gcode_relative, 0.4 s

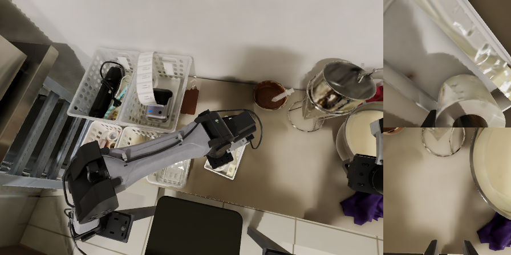R 273 -336 203, 41 0 -91, 0 -100 0, 26. L 279 -27 45, 2 -4 -100, -83 -56 0, 22. Camera 140 -34 671, 33 16 -93, 20 -98 -10

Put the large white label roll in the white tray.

T1 G91 G1 X0.0 Y0.0 Z0.0 A0.0 B0.0 C0.0 S26.9
T2 G91 G1 X-0.4 Y0.8 Z2.9 A0.1 B0.4 C-0.4 S36.7
